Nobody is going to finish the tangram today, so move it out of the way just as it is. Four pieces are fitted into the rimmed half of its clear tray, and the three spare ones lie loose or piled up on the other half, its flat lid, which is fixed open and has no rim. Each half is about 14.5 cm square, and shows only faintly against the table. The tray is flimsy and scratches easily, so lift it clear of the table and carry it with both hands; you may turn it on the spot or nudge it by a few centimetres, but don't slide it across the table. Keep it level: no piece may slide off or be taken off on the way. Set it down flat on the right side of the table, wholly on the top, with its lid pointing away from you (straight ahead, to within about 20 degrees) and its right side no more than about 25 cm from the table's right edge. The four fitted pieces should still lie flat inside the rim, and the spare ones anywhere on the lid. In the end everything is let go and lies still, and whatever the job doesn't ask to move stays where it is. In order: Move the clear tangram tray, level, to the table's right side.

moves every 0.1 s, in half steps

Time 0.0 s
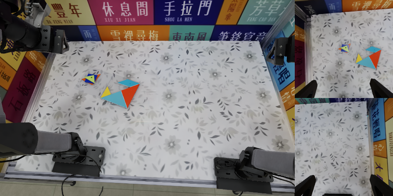C563 R595606334502589546600501492092 L420606351503589545599502489092

L507514504496502501495
L516528506494504501495
L528554512488506503487
L534570518484508504490
L524554521491504504495
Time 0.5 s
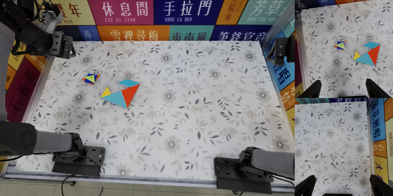C563 R595606334502589546600501492092 L424613351505592539599502483078

L523556525491502504485
L523560525491502504485
L531574525487506505492
L522560523489504505500
L522560523489502505484
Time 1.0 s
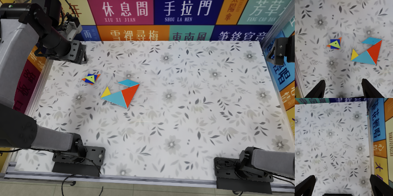C563 R595606334502589546600501492092 L431626354505596528597502476060

L524564523489504505484
L530578521487506505492
L523566517489504505500
L521566517489504507485
L521566519489504507485
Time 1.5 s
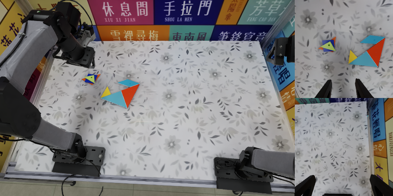C563 R595606334502589546600501492092 L437639357505598520596501471038

L527582518485506506492
L520570514487504505500
L518570512487504505494
L518572512487506505494
L519586512483508506500
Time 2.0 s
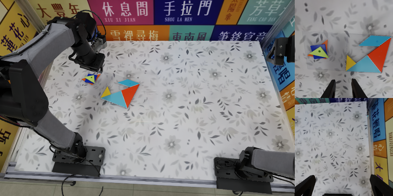C563 R595606334502589546600501492092 L441653360503599510594500465029

L516574504485506506500
L511574503485506506500
L509568502489506505500
L509570502487508505500
L507568496487508505500
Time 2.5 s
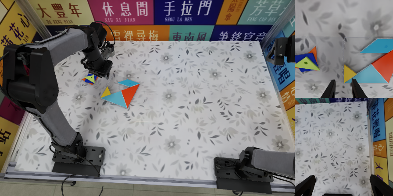C563 R595606334502589546600501492092 L444667361501600501593499463029

L507554496489508505500
L503544495493506504500
L500538494495506503500
L498536490495506503500
L497534488495506503500
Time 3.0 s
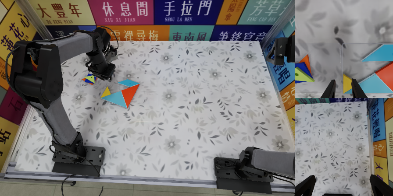C563 R595606334502589546600501492092 L445673362501600500592499462029

L497532488493504504500
L499532488493504504500
L499532488493504504500
L499528488495504503500
L497520486495504503500
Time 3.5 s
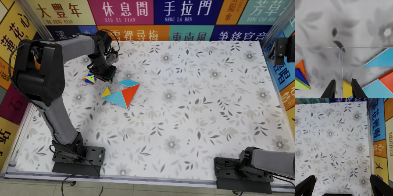C563 R595606334502589546600501492092 L446677362501600500592499461029

L497516486493504504500
L497514486493504504500
L497512486493504504500
L497512486493504504500
L495510487493504504500
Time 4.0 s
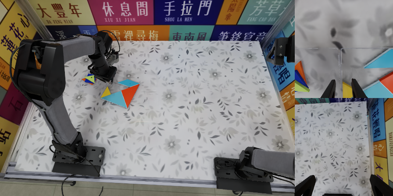C563 R595606334502589546600501492092 L446678362501600499592499460029

L495508489495502503500
L496504493
L497502495
L499500494
L499500494
L499500494
L499500496
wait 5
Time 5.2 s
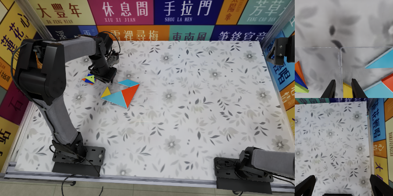C563 R595606334502589546600501492092 L445678361500600498591500460029

hold
hold
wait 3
L499504504
L498508509
L497512511
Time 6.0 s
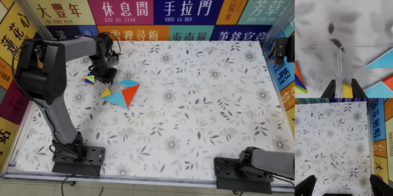C563 R595606334502589546600501492092 L445679361499600496591499460029

L498514515502502500500
L500510516506502499500
L501508518508504498500
L502504518508502498500
L501504518508502498500
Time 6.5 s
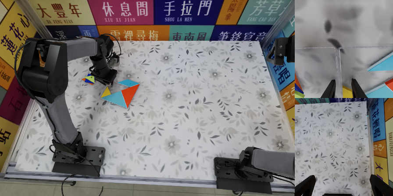C563 R595606334502589546600501492092 L445681360499600494591499459029

L502504518508502498500
L501504518508502498500
L502504518508502498500
L502504518508502498500
L502504516508502498500
L502504514506500499500
L502504514506500499500
L501504512
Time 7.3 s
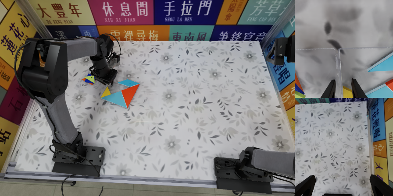C563 R595606334502589546600501492092 L445681360499600495591499458029

L501504512
L501504510
L499502504504498499494
L500498498504498499494
L499498496504498499490
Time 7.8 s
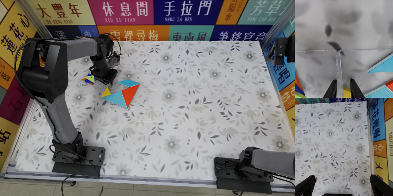C563 R595606334502589546600501492092 L445681361499600496591499458023

L499498494502498500488
L497496495502498500489
L496496493500498500491
L496496493500498500494
L498496490500498500495
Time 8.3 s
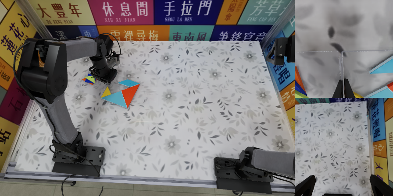C563 R595606334502589546600501492092 L445681362499600498591500458003

L499494490
L501494489
L501494489
L501494489
L501494489
L501494489
L501494489
L501494489
L501494489
L501494489
L501494489
L501494489
L501494489
L501494489
L501494489
L501494489
L501494489
L501494489
L501494489
L501496489498504499500
L501498489498508499500
L501498489498518499500
L501498489498526499500
L501498489498538499500
L501498489498548499500
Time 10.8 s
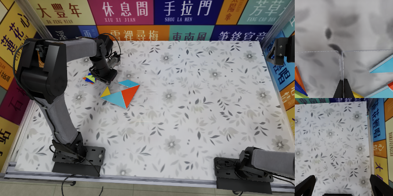C563 R595606334502589546600501492092 L445681362499600499587500451003

L501498487496554499500
L501498487496558501504
L500498485496558501500
L498498486496560501500
L498498486494560501500
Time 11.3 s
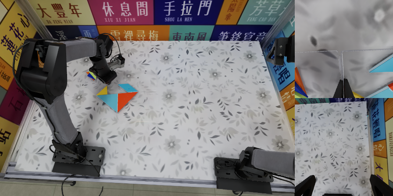C563 R595606334502589546600501492092 L445681363499600500570501429003

L500498485494560501500
L500498485494560501500
L500498485494558501500
L500498485494558500500
L500498485494558500500
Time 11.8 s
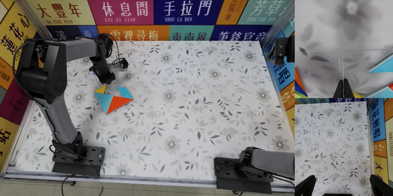C563 R595606334502589546600501492092 L444681363498600501546502411003

L500498485494558500500
L500498485494558501500
L500498485494554501500
L500498485494548501500
L500498485494540500500
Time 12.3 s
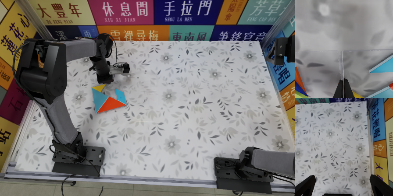C563 R595606334502589546600501492092 L444681364498600502520502402003

L500498484494534500500
L500498484494526500500
L500498484494520500500
L500498484494516500500
L500498484494514500500
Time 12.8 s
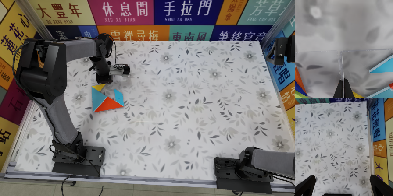C563 R595606334502589546600501492092 L444681364498600502513502401003

L500498484494514500500
L502498483494512500500
L500498484494512500500
L500498484494512500500
R484506504 L500498484494512500514
R468512506500498500500 L500500484494512500506
R445520512500496502492 L501498481492508500512
R430520516504498501492 L502496475490504501507
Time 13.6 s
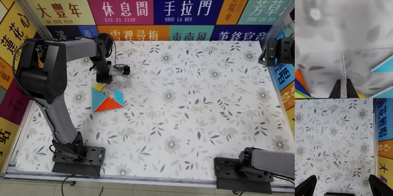C563 R589610335499590543600503496087 L444681366498600504508504400015

R448510513506502500500 L500496477490502501507
R448506513510504499492 L501496471487502499511
R444508516510506499492 L499494471487502499511
R426514519510504499500 L502492467485502500506
R444508516510506499500 L501492463485500500500
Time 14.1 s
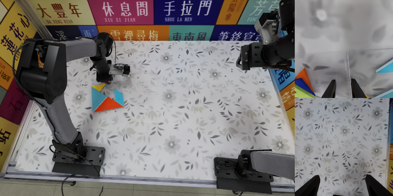C563 R574615338496591542600504501077 L444681367497600506507506400028

R449508519510508499492 L501486463485500498500
R446512522511508501492 L501480465485500498500
R430518524509504502500 L501474463485500500500
R446516522506506500500 L501472463485500500500
R445520526506506500492 L501464463483500498500
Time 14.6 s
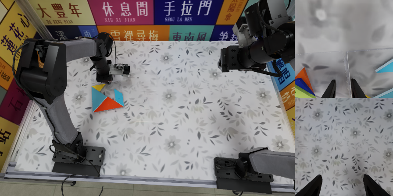C563 R561618340494589544600505504068 L444681366497600505507505400028

R441526527506506500492 L501456465485500500500
R428532526504504501500 L504446474489500499500
R442526525504504501500 L506444484493500496500
R443524527506506500492 L507448488497498486500
R439526528506504500492 L510452489498498478500
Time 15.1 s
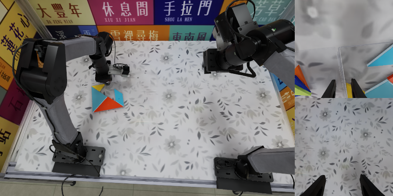C563 R548624343492589544600506506057 L444679364497600501507501400028

R424530527506502500500 L510456489500498469500
R440526525506504500500 L510458489501498471500
R440526525506504500492 L514464488500498469500
R437526526507504502492 L519468493503500464500
R424532527506502500495 L520470497505498462500
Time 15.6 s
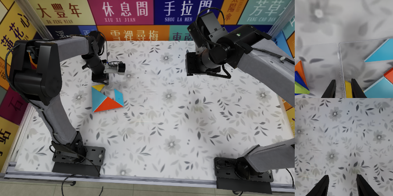C563 R534631346490589544599506509047 L443678364511599500510499400028

R436524524506502500500 L518468499506498466500
R437518526507502502492 L521466503508500465500
R431512530509502504492 L524466504509500463500
R418514533512500505500 L523466502508498459500
R427508531512502505500 L521466503508498465500
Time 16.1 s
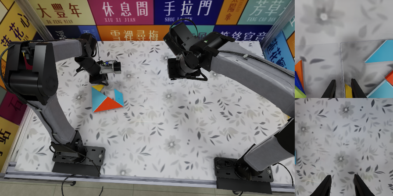C563 R520640348489590542599506512039 L443679364527596502512498401028

R430508532512502505492 L524464504509500463500
R426506535512502507492 L525464502511500460500
R414512536512500507500 L523466500510498458500
R427510529510500506500 L521466501510498465500
R427512529509500504500 L524462506509500463500
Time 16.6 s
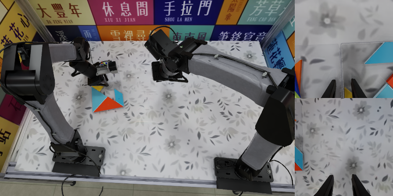C563 R507646351487590542599508515032 L444680364542591505514499401028

R425512529510500506500 L524462506511500460500
R413518532512500505500 L522466505510500458500
R428516526509500504500 L520470499507500463500
R428518525509500504500 L523472500505500464500
R426518527509500504500 L525476500504500460500
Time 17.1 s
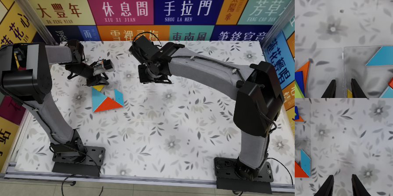C563 R494653354485589542598509517032 L444679365556583510515502401028

R417524529510500506500 L522480498504498458500
R430522524509500504500 L519484495501498463500
R431528522507502502500 L521482495501500465500
R427528523507504502500 L522480497502500468500
R418532527509504504500 L520480497502500468500
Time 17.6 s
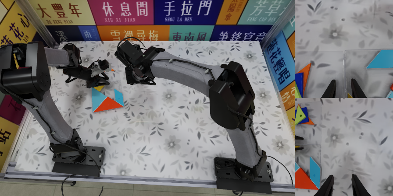C563 R482659357482589543598510519032 L445679365566574513517502401028

R436530516506504500500 L517482496499500473500
R441538513506504499500 L516480496498500478500
R444536516506504500500 L516480496498500482500
R446538516506504499500 L513478495498500482500
R453538510504504499500 L513480495498500484500
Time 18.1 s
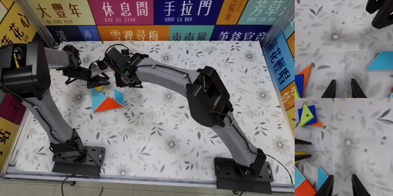C563 R469668360481588544597512520032 L446679366570570514517502401028

R463530507503504497500 L513482493496500484500
R472526503503504497500 L511484493497500486500
R480522503503504495500 L508488492496500491500
R488522501503504495500 L504492493495500495500
R489524499502504493500 L504496493
